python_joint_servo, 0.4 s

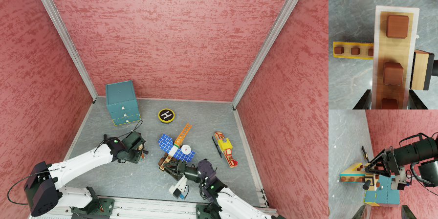R joints 39 50 9 32 -38 -92, 155 -50 182, 22 97 -13, 8 11 99, 44. L joints -43 79 57 -52 -9 -28, 228 126 115, 29 -8 -95, -25 -97 0, 45. Camera -78 -48 896, 63 3 -77, 6 -100 1
right.servo_j([0.676, 0.869, 0.164, 0.566, -0.668, -1.605])
right.gripper.move(0.044)
left.servo_j([-0.756, 1.387, 1.003, -0.904, -0.153, -0.482])
left.gripper.move(0.045)

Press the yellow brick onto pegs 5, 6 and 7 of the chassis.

left.servo_j([-0.756, 1.382, 1.015, -0.913, -0.162, -0.480])
left.gripper.move(0.046)
